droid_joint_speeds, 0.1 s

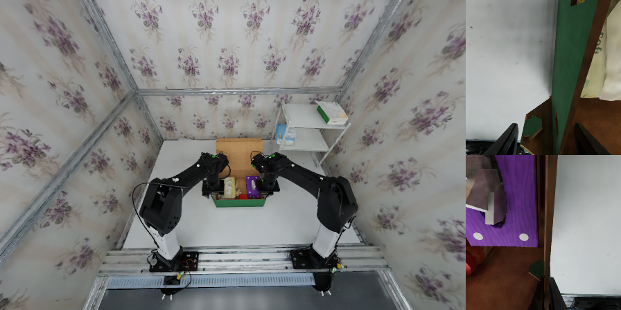R joints 34 109 87 -75 -5 33, 260 -113 88, -14 0 -99, 0 -100 0, 5. L joints -29 107 83 -74 4 -30, 264 143 81, -15 2 -99, 1 -100 -2, 57. Camera -56 59 788, 64 -1 -77, -2 -100 1

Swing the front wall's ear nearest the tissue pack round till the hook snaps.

[0.00, 0.00, 0.00, 0.00, 0.00, 0.00, 1.00, -0.02, -0.03, -0.02, 0.02, -0.02, -0.04, 0.39]
